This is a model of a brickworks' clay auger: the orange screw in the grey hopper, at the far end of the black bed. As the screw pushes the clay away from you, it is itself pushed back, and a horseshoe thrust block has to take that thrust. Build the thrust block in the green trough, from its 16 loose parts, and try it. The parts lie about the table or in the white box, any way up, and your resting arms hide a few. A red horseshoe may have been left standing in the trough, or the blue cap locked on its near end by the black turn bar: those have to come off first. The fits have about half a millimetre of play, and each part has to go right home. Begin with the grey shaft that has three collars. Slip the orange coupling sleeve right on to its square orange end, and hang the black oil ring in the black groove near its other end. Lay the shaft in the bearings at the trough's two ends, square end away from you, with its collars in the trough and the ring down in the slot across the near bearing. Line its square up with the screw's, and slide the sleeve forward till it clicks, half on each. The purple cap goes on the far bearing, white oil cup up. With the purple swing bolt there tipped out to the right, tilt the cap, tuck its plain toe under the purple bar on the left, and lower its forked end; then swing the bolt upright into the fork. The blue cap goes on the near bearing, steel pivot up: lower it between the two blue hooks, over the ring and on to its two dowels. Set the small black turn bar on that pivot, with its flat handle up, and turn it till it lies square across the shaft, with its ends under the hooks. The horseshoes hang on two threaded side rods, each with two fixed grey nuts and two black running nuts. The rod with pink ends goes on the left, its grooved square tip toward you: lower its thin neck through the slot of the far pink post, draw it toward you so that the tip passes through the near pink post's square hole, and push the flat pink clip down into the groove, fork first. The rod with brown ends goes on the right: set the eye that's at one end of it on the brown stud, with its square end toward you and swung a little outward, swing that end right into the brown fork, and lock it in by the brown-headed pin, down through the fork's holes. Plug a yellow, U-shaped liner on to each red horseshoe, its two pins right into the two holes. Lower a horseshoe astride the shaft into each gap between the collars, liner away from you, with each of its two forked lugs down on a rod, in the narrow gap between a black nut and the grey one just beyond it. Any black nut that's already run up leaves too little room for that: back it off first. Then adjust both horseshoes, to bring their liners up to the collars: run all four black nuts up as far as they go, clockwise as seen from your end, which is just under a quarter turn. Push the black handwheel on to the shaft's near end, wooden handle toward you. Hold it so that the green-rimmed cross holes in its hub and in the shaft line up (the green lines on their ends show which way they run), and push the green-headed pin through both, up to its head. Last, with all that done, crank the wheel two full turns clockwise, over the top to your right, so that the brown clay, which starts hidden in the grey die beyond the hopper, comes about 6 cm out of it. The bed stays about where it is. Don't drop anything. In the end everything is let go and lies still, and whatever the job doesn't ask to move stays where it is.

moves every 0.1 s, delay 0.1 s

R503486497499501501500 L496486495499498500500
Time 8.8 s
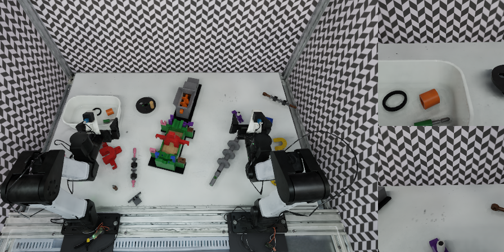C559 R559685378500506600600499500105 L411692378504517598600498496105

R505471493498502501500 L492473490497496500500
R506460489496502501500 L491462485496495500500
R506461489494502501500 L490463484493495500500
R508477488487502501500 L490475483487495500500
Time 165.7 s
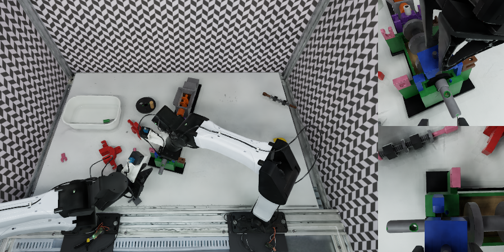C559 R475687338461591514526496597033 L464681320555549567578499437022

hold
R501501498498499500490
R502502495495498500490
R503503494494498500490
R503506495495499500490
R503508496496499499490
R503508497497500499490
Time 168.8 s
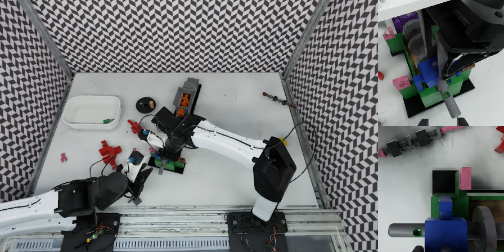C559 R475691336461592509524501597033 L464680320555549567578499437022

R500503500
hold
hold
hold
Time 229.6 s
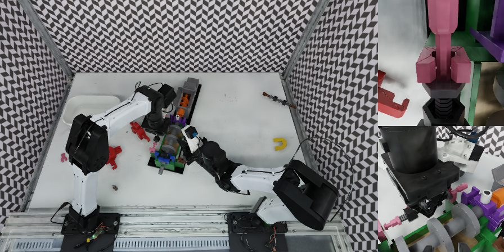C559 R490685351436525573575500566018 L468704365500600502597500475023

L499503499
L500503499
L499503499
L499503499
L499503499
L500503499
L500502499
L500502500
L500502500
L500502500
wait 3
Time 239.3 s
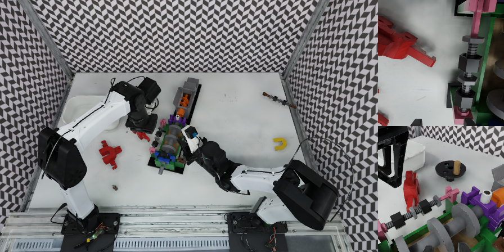C559 R490685351436525573575500566017 L455686358504600509599498484032

L454496484499494504500
L453497487500493504500
L452498489502493503500
L456500490502494503500
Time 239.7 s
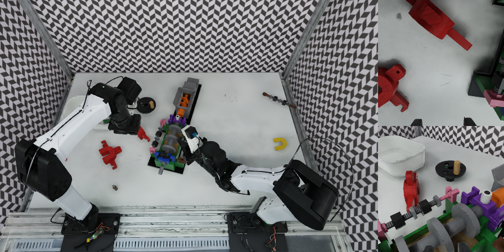C559 R490685351436525573575500566017 L441683354502599511600498494032

L456502490502495503500
L457503491502495503500
L457505490501495504500
L456506490501494503500
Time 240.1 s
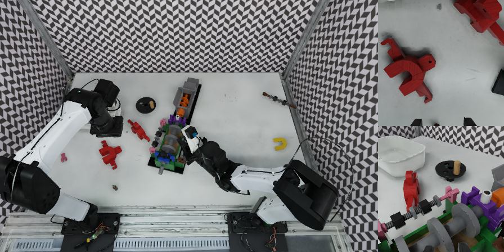C559 R490685351436525573575500566017 L426682351500599514600499505032

L456507490501495502500
L459508490501495502500
L461509490501496501500
L462511491502496500500
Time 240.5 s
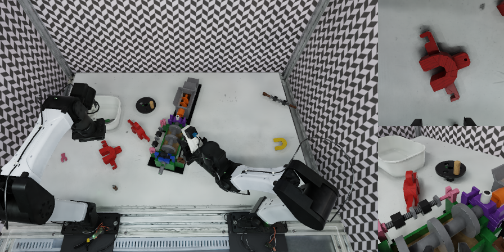C559 R490685351436525573575500566017 L412682348497599517599500515032

L463511491502497500500
L463512492502497500500
L464513494502497500500
L464514494502497500500
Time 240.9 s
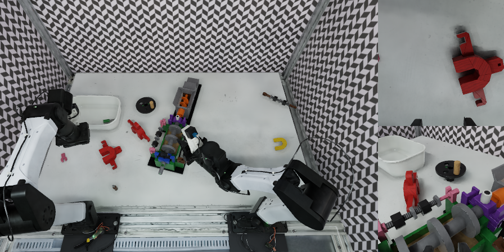C559 R490685351436525573575500566017 L396684344494598519596500527032

L464519495501497499500
L465522496501498499500
L465524496500498499500
L477520499
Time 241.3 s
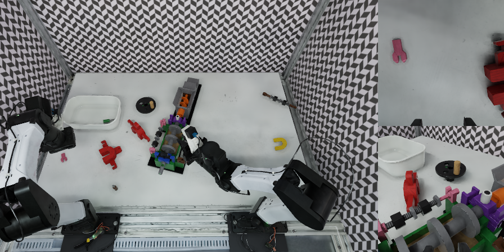C559 R490685351436525573575500566017 L385688342492598520594500535032

L477523500500501499500
L477525500501500498500
L475527498500499498500
L477525499500499498500
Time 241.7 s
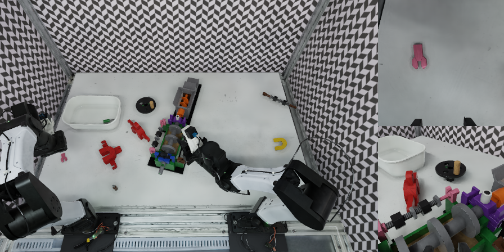C559 R490685351436525573575500566017 L375693340491597521592500540032

L488519502
L492518503501502499500
L494519502
L493520501500501499500
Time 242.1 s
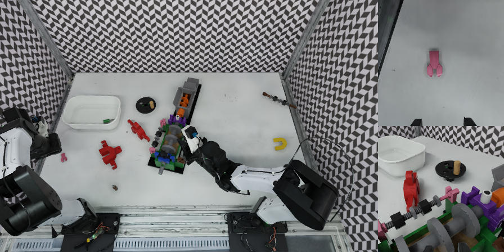C559 R490685351436525573575500566017 L371695340489597523591500541032

L493520501
L494519501
L495518500499501498500
L495518500
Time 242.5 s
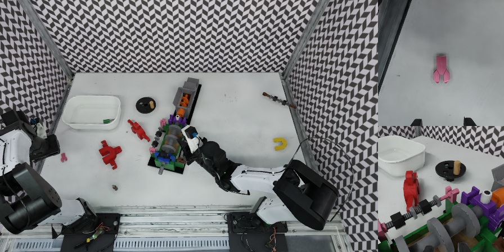C559 R490685351436525573575500566017 L368698341488596524591501542032

L496518500499500498500
L498517500
L501515499
L502513499498502498500
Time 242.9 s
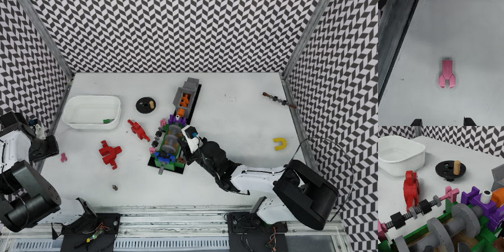C559 R490685351436525573575500566017 L367699341487596524590501543032

L503513499498502498500
L503513498498502497500
L503513498498502497500
L503511498498501498500
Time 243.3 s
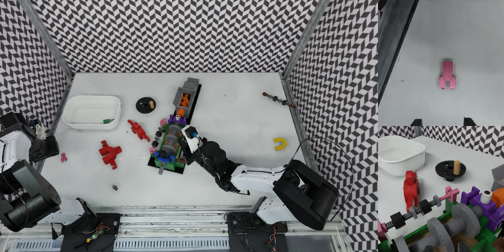C559 R490685351436525573575500566017 L367700341489596524591500542032

L502506500
L501502501
hold
hold
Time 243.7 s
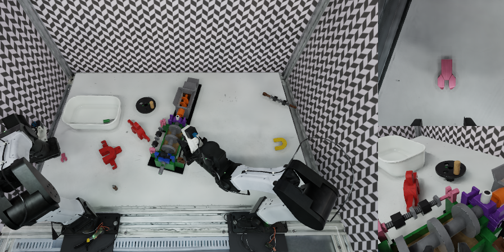C559 R490685351436525573575500566017 L367702340489597523591500542032

hold
hold
L502511502500501499509
L504522505500502499509
L504530506500502499505
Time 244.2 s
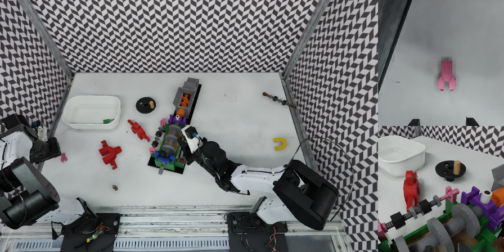C559 R490685351436525573575500566017 L368706340491597522591499542041

L503528508
L499520510502501502500
L497515510503501502500
L497512509503500502500
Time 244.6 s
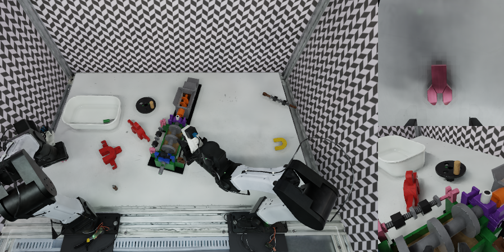C559 R490685351436525573575500566017 L369714342492597521592499540041

L497511506
L498509505
L499505505
L499505503
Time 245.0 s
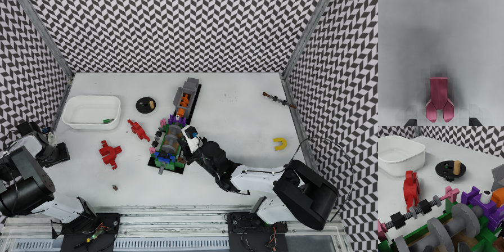C559 R490685351436525573575500566017 L368717343491597523592499540041

L498506502
L497508501
L498507500
L499504501
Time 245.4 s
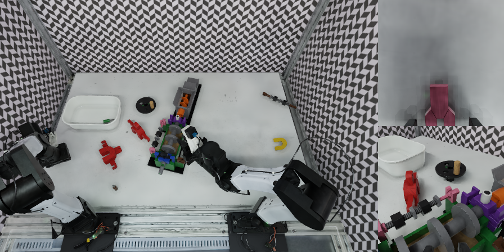C559 R490685351436525573575500566017 L368719343491597523592499540041

hold
hold
hold
hold
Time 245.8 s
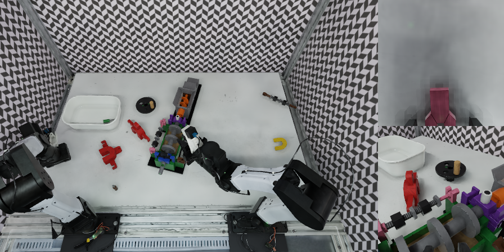C559 R490685351436525573575500566017 L367719343490597523592499540041

L500501499500499500460
L500501499500499500460
L500500499500499500478
L500500499500499500477
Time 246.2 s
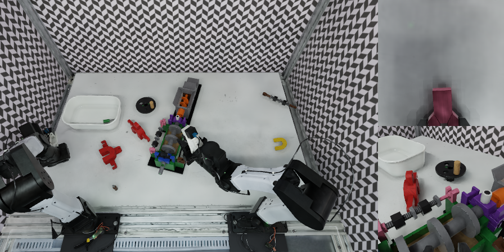C559 R490685351436525573575500566017 L367719344490597524592499540023

L500500499500499500477
hold
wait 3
R501489500498499500505 L499484500500500501490
R501478500496497500505 L499467501502500502490
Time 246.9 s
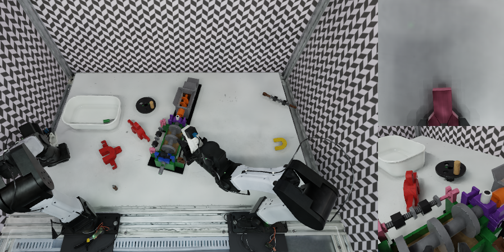C559 R490686351436526573575500566019 L367719344490597524592499540023

R501473500495497500500 L511459500505503501490
R500471500494497500500 L521454502509507501490
R501486500493497498500 L524463503510508501490
R503495498491497496500 L533471502510510499490
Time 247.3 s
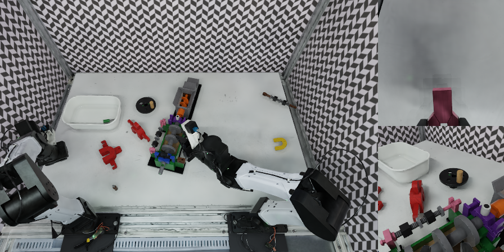C559 R489677351434527570573502568022 L371708343489595530593498537023

R504495498491498496500 L538477500511511498490
R504489498492498497500 L539477501512512498490
R503483498492498498500 L540473505515513499490
R504483498492498498500 L540472507516513499490
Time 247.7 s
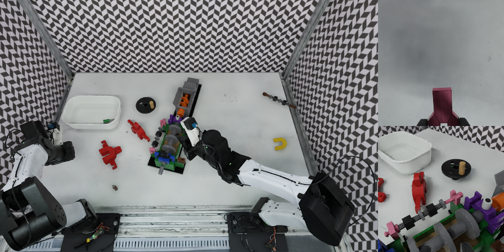C559 R490675351434536566572504570022 L383703343495591541596494526023

R504485498492498498500 L537475507515512499490
R505485497491497497500 L538475507516512499490
R506484496491497497500 L539475507517512499490
R505484496492497498500 L536476508516511499490
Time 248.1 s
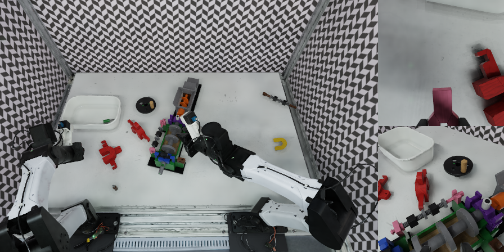C559 R491671351434543562571506571022 L396698343502585553599491511023

R505486496491497496500 L535474510518511500490
R505489496489497495500 L536472512520510501490
R504491497490497495500 L530475511518508501490
R505492496489497495500 L529473512519508501490
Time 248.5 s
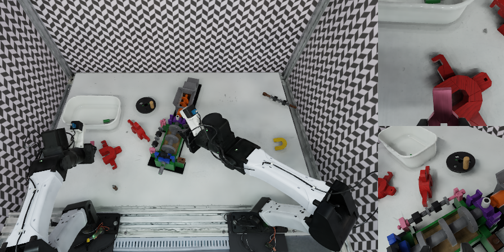C559 R491666351434548558569509572022 L410693344512576564599490494023

R506495495488496494500 L529473513519507500490
R506493495489497495500 L529475512519507500490
R506488495490496495500 L532472512520508500490
R506487494490496495500 L532469513521507500490
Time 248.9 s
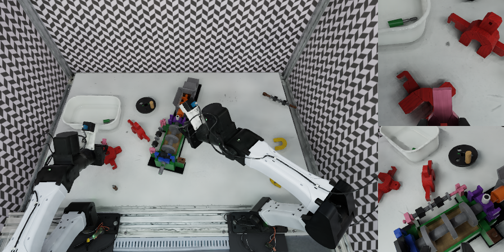C559 R492662350435557551568513572022 L422690345521566572597490480023

R506488494490496495500 L530469513520507499490
R506488493490496495500 L530467513521506498490
R507488492489496495500 L531466513522506498490
R507489493489496495500 L530466512522506498490
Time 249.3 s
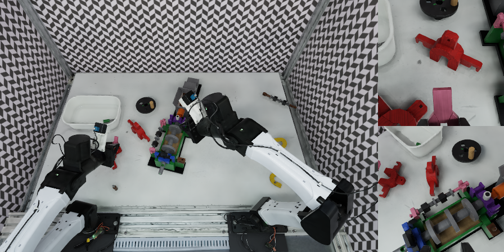C559 R493657350436563545567516573022 L434686345532556576594493466023

R507488493489496495500 L533467513522507498490
R507489492488495495500 L534468515522507499490
R506490491489496495500 L531470515520506499490
R506490491489496495500 L533466515521507498490
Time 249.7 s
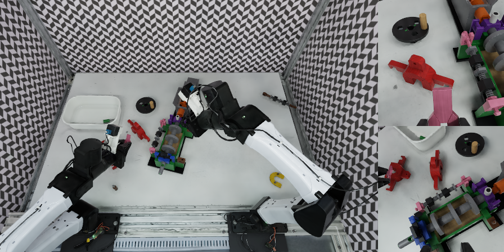C559 R494652350437568539566519573022 L445683346541547578589498454023

R506491490488495495500 L534463514523508497490
R506491491489496495500 L533461512523507496490
R506492492489496495500 L536456511525508495490
R506493490488496495500 L537454512525508495490
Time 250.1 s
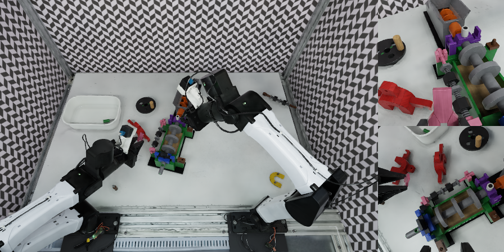C559 R494648350440574531564522573022 L458681348551537578583505444023

R505494491489496496500 L535454511524508495490
R505496491488496496500 L537453510525509495490
R504497490488496495500 L537450510525509494490
R503496491489496496500 L537449509524509493490
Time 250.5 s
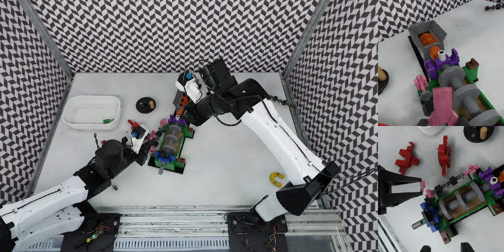C559 R494645350441577524564525573022 L468678349558529576576513436023

R504499491491497497500 L526450508521506492490
R504503491493498497500 L523448507520506491490
R502505493494499498500 L523449505519506491490
R500505496495499498500 L524454504517507492490
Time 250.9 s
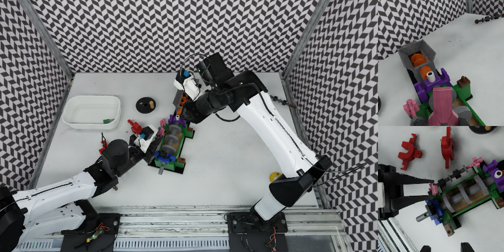C559 R494646349444580519563527572022 L475674350564519574572519433023

R500503497496499499500 L519459503514506493490
R500502498497499499500 L516460503513505493490
R500500498 L515461503512504493490
R500500498 L516463503512504493490
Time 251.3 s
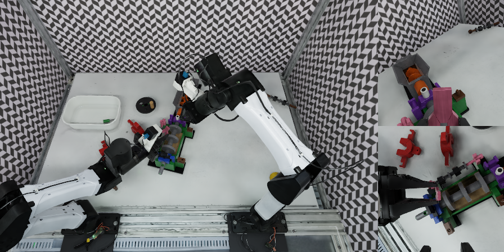C559 R494647349444581518564528572022 L478672350567516572569521431023

R500501498 L516465502512504494490
R500502498 L515465502512505494490
R499502498498500499500 L515464502512505494490
R499502498 L513464502511504493490
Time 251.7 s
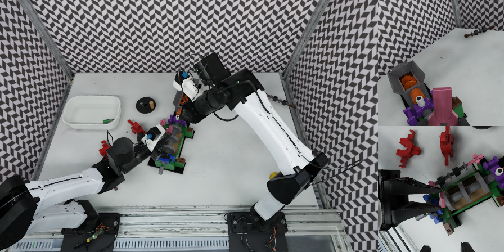C559 R494647349444581518564528572022 L481671350570513570566524429023

R499502498 L510466502510502493490
R500502498 L508467502509502494490
R500501498 L507468502508501494490
L506469502508501494490
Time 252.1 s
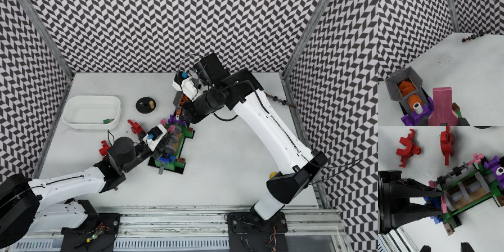C559 R493647349445582517564528572022 L482670350571511569566524429023

L506471502508501494490
L504475502507501495490
L502484501505500497490
L501492500
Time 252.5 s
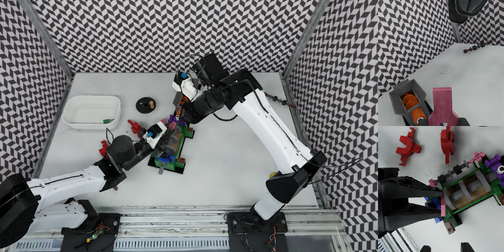C559 R493648349445582516564528572022 L484663351572504569566526430023

L500497500
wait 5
R494508503500500499500
R489515505501501498500
R485520507
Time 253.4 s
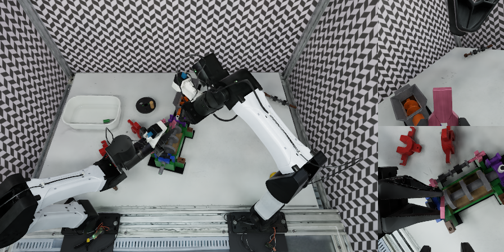C559 R492648349445582516564528572022 L484663351572503569566526430023

R488520508
R490518510
R492515510502502499500
R492513508
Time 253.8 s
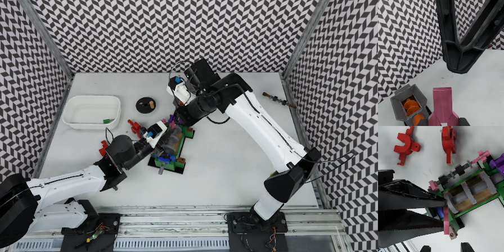C559 R489653349447583516564527572022 L484663351572503569566526430023

R492513507
R493513506
R494512506
R494512505501500500500
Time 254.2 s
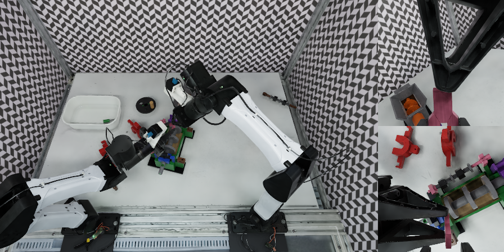C559 R487655350447583517564527572022 L484663351572503569566526430023

R493512504500499500500
R495511504
R496509503
R498507503
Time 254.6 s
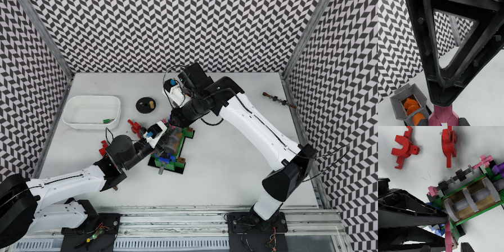C559 R485656351447583517564527572022 L484663351572503569566526430023

R498506502
R498506502
R498506502
R499506501
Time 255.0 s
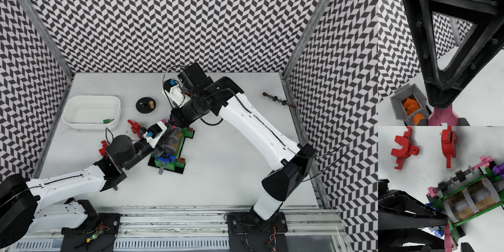C559 R485657351447583517564527572022 L484663351572503569566526430023

R499504501
hold
hold
hold
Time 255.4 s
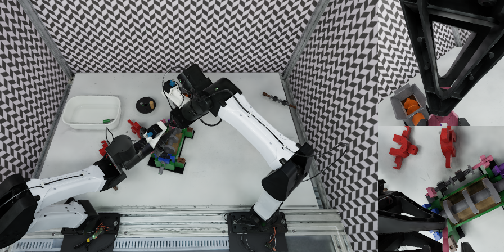C559 R485658351447583516564527572022 L484663351572503569566526430023

hold
R500500499500500500478
R500500499500500500478
R500500499500500500493
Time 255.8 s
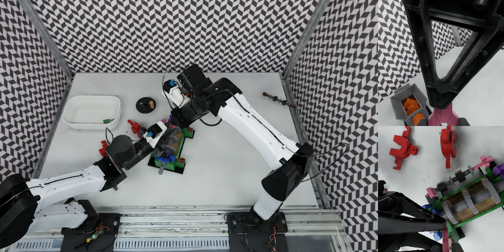C559 R485658351447583516564527572004 L484663351572503569566526430023

hold
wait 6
L500500500500500500514
L500500500500500500514
L500500500500500500512
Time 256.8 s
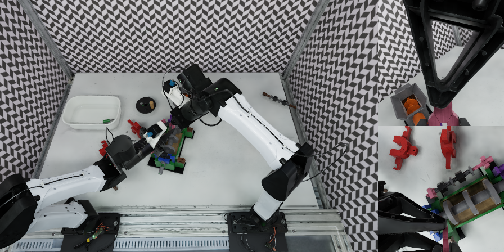C559 R485659351447583516564527572004 L484663351572503569566526430036

R501497501
R502497502
R501497502
R501496502
R501497502
R501497501 L494502494
R501497501 L488503489
R501497501 L485505485499500501500
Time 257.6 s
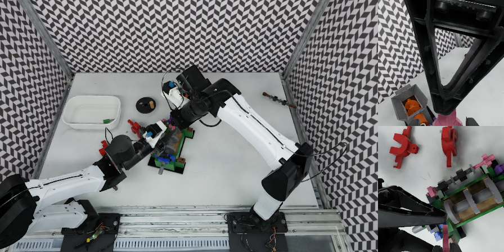C559 R485659351447583516564527572004 L483660350572500569567526430036

R501497501 L485514485497500503500
R500497500 L491521490495500505500
R500498500 L493523492495501506500
L494523493495501505500
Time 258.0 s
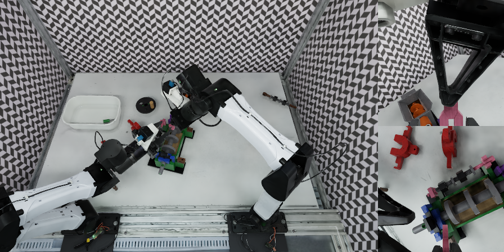C559 R484658351447583516564527572004 L479658346572498569567526431036

L493521492495501505500
L493518491496500504500
L493517491496500504500
L493519492496500504500
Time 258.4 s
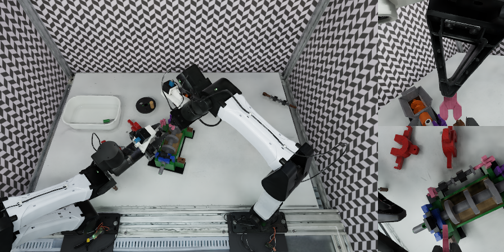C559 R485658351447583516564527572004 L477657344572498569567526431036

L496521494496501504500
L498522496495501505500
L500522498495501505500
L500520498496500504500
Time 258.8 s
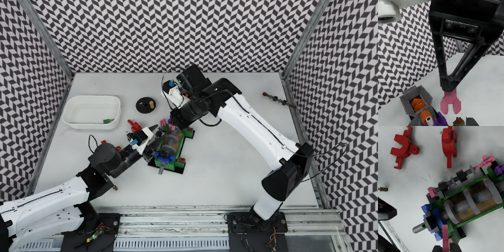C559 R485658351447583516564527572004 L476658343572499569567526431036

L500518498496500504500
L500518499496500504500
L500515498497501503500
L500511499498501502500
